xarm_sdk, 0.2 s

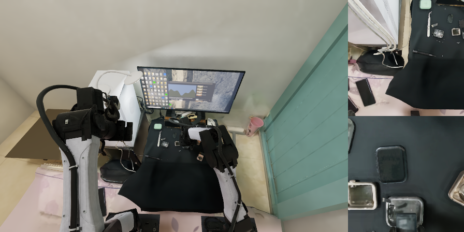R 455 -32 53, 30 3 -95, 8 -100 -1, 17. L 272 246 443, 49 0 -87, 0 -100 0, 92. Camera -41 24 930, 63 3 -78, 3 -100 -1
right.set_servo_cartesian([455.4, -31.9, 52.7, -179.6, -17.6, 4.3])
right.set_gripper_position(154)
left.set_servo_cartesian([272.5, 246.0, 443.1, 180.0, -29.4, 0.0])
left.set_gripper_position(850)

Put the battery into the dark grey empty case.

right.set_servo_cartesian([458.2, -27.6, 34.5, -180.0, -16.9, 4.2])
right.set_gripper_position(114)
